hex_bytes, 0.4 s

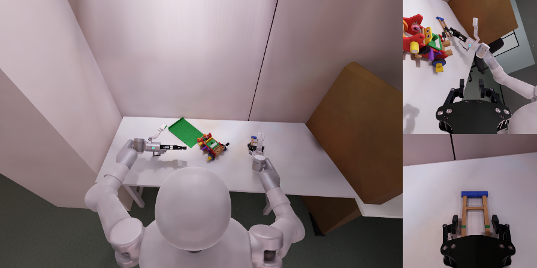R 354 1081 777, 20 49 85, 97 0 -22, 67. L -113 932 654, 99 14 3, 14 -83 -53, 28. Camera 1109, -1 78 63, 100 1 0

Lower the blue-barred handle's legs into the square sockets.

80180D8A080080080008E80080080080080080093A
